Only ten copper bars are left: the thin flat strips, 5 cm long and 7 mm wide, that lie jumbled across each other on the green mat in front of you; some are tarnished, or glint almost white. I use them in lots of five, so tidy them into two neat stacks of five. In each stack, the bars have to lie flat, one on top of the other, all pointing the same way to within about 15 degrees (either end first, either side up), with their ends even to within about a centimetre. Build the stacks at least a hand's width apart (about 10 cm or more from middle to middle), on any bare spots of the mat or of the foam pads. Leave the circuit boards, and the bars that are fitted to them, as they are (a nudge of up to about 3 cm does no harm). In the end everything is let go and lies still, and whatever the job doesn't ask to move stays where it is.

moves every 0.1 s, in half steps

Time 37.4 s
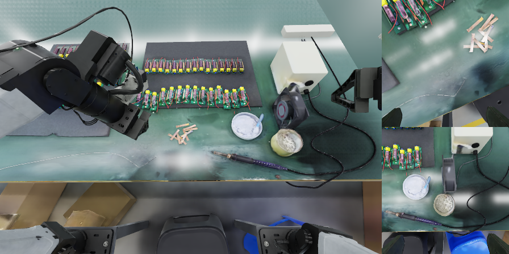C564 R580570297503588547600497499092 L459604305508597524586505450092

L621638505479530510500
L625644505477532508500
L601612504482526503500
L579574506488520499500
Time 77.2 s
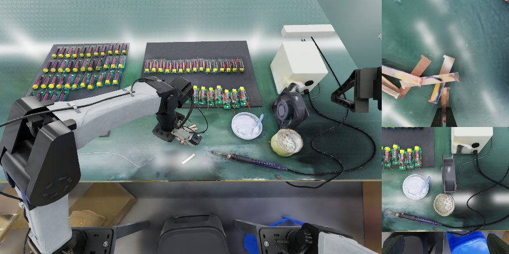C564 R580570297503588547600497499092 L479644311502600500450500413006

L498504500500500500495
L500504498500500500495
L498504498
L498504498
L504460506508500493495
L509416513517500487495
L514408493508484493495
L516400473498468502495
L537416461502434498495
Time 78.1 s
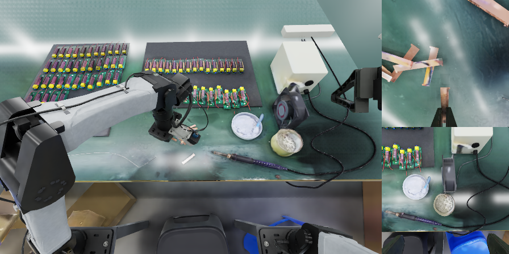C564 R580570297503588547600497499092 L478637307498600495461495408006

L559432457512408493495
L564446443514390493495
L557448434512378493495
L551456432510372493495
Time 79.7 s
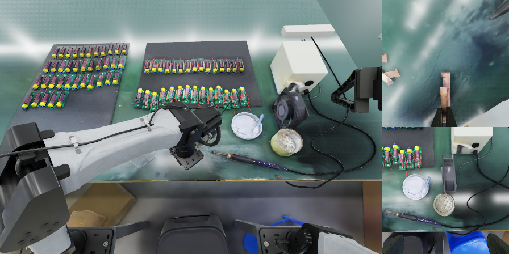C564 R580570297503588547600497499092 L491639288498600499559501420006

L510472501506500494495
L506484502
L504494502
hold
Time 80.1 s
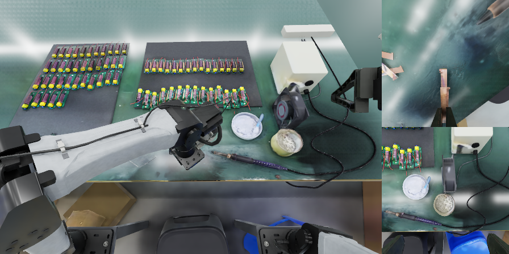C564 R580570297503588547600497499092 L492636288500600501560501420006

hold
L502510502
L500522500
L500530500
L494540494
L489538493496500504495
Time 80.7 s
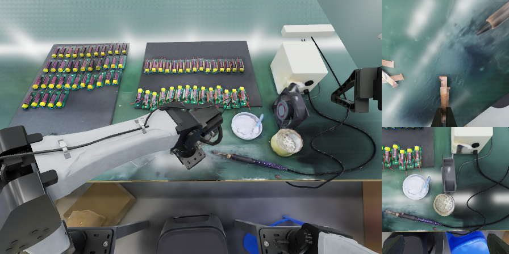C564 R580570297503588547600497499092 L494638290503600503560501420006

L489536491494500506495
L487532491494500506495
L487530491494500506495
L487530491494500506495
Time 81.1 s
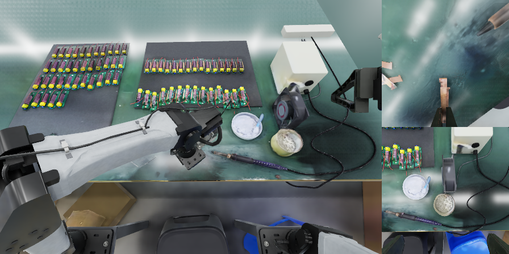C564 R580570297503588547600497499092 L494638289503600503560501420006

L487528493494500506495
L489528493496500506495
L489528493496500506495
L489524493496500506495
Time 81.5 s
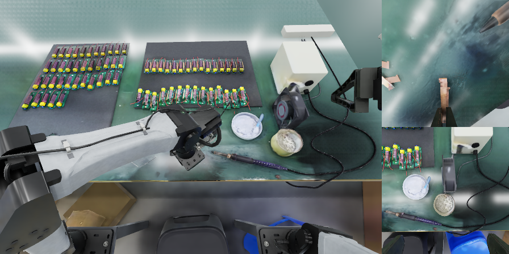C564 R580570297503588547600497499092 L493639289502600503560501420006

L494520494496500504495
L496516496
L496512498
L498506500
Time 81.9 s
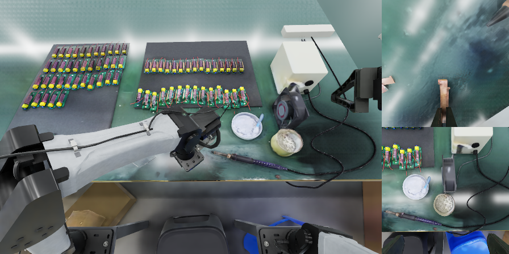C564 R580570297503588547600497499092 L492642288501600501560501420006

hold
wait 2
L500500500500500500514
L500500500500500500513
L500500500500500500509
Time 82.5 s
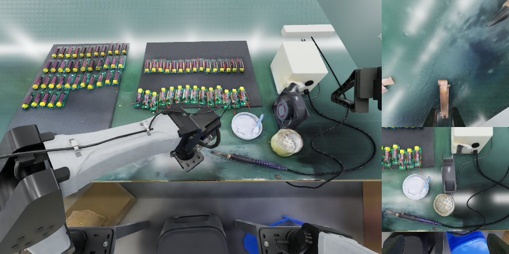C564 R580570297503588547600497499092 L492642288501600501560501420018

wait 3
L504472506506500494500
L511442509509500487500
L504436522504498494500
L495430536500498500500
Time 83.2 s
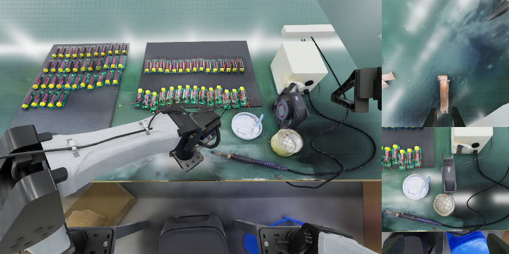C564 R580570297503588547600497499092 L491639288498600500560501420018

L505432572
L510450606506498494500
L503480614
L498496610
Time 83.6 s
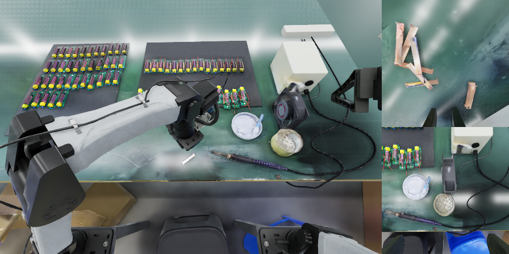C564 R580570297503588547600497499092 L491634303499600500563501422018

L500502586504504498500
L503504564506506496500
L505496536504506496500
L506488522504506496500
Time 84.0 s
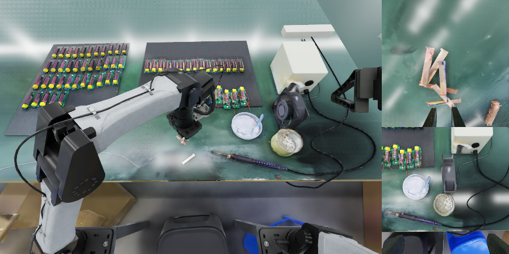C564 R580570297503588547600497499092 L491637311499600500563500422018

L505484516504504496500
L503482516504504496500
L503482514
L503482514
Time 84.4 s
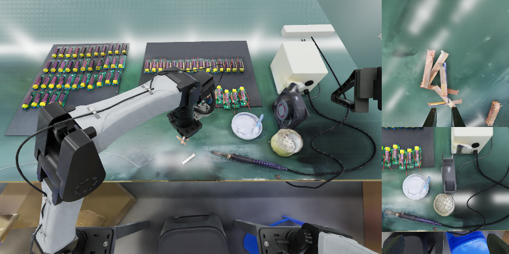C564 R580570297503588547600497499092 L491637312500600501562501421018

L503486512
L500492506
L500496502
hold
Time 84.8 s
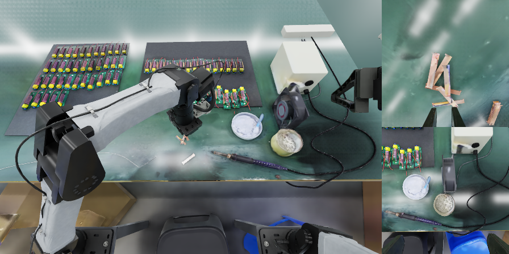C564 R580570297503588547600497499092 L492636313501600502561501421018

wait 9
L504512496500496500500
L506528494500494500500
L503538490500492502500
L497546484498492504500
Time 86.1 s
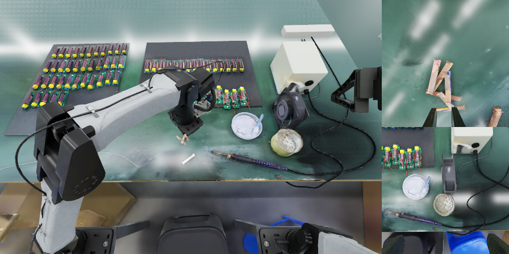C564 R580570297503588547600497499092 L493637314503600503562501422018

L491546481494494506500
L491540485494496506500
L493534486496496504500
L493534484496498506500
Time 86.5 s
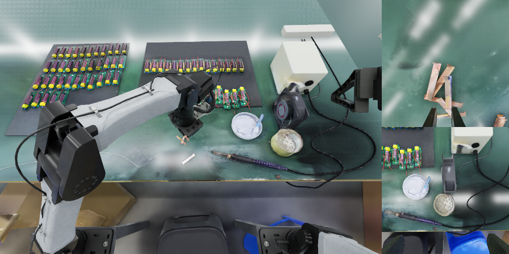C564 R580570297503588547600497499092 L492640314503600504563501423018

L491532483494498506500
L491526485494498506500
L491526485494498506500
L491526485496498506500
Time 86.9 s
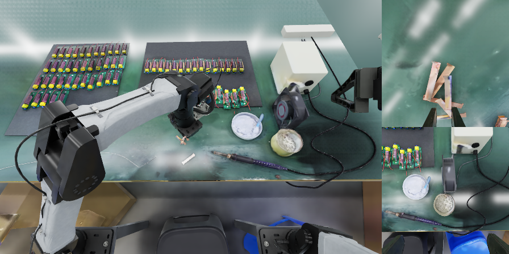C564 R580570297503588547600497499092 L492641313502600503564501423018

L493524486496498504500
L495516492
L500508496
L502504498
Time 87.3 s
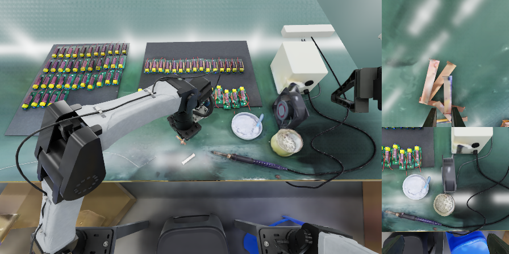C564 R580570297503588547600497499092 L491643312501600501565501424018

L502502498
hold
hold
hold
L500504500
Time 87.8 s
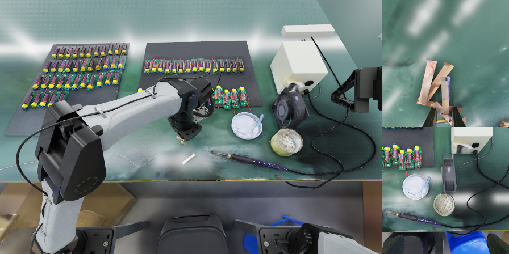C564 R580570297503588547600497499092 L491643312501600501564501423018

L500506500
L500506500500500502482
L500504500500500502482
L500504498498500500495
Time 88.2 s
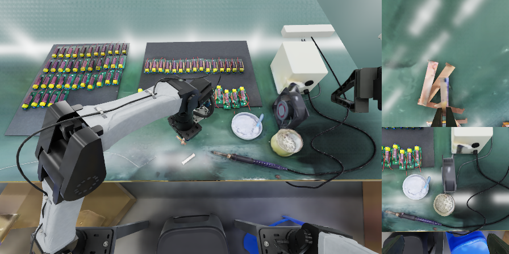C564 R580570297503588547600497499092 L491643312501600502564501424006

L500504498498500500495
L500504498498500500495
L500504498
L500504498
L506460504506500494495
L511418509513500487495
L503404488506502494495
L498392468500502500495
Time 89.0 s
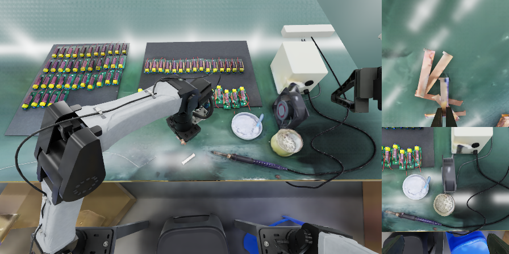C564 R580570297503588547600497499092 L489642309496600498564501423006

L506394447506504494495
L517404439513506485495
L508424417513506487495
L501446412511504487495
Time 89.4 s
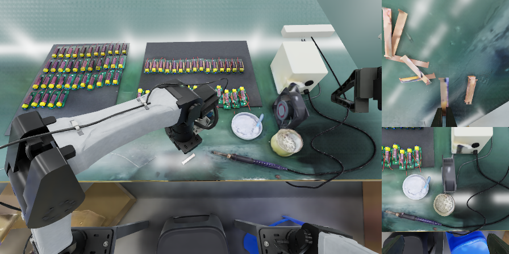C564 R580570297503588547600497499092 L490634296496600498560501420006

L499470430507502489495
L499482454507500491495
L504490478507498489495
L507492487507496489495
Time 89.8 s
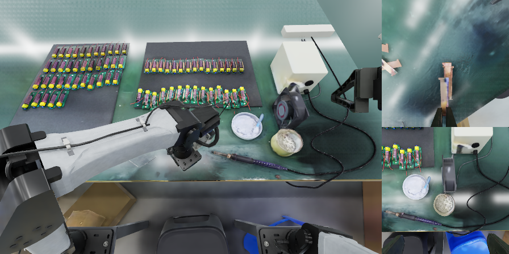C564 R580570297503588547600497499092 L489639287496600498559501419006

L508478495507498489495
L508466501507498489495
L508462505507498489495
L508460505507498489495
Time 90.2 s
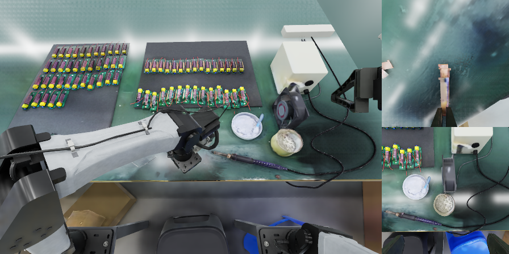C564 R580570297503588547600497499092 L489640286495600498560501420006

L508460505507500489495
L508460505507500489495
L508464505507500489495
L506474504505500492495
